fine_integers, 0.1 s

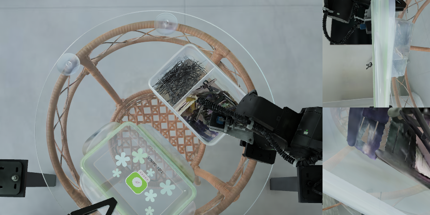R 97 -178 23, 8 28 -96, 97 -24 1, 13. L -46 90 139, 69 -71 -16, -16 7 -98, 11. Camera -8 -6 854, 20 1 -98, 2 -100 -1
9728,-17788,2285,-23186,-18235,-3477,1306,-4619,9018,13885,-8610,19213,-16788,1056

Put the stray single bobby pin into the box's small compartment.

9568,-18492,951,-23535,-18008,-3255,1308,-4592,9038,13912,-8609,19201,-16792,0
